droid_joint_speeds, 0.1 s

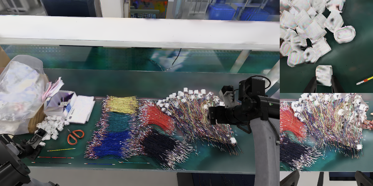R joints -13 76 98 -84 -5 -11, 276 -355 303, 46 -1 -89, -1 -100 1, 92. L joints 54 91 40 -13 27 75, 248 529 23, 59 5 -81, -36 -88 -31, 26. Camera -70 -17 820, 68 0 -74, 2 -100 2

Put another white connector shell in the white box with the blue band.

[0.00, 0.00, 0.00, 0.00, 0.00, 0.00, 0.00, 0.15, -0.52, 0.14, -0.78, 0.02, 0.24, 0.76]
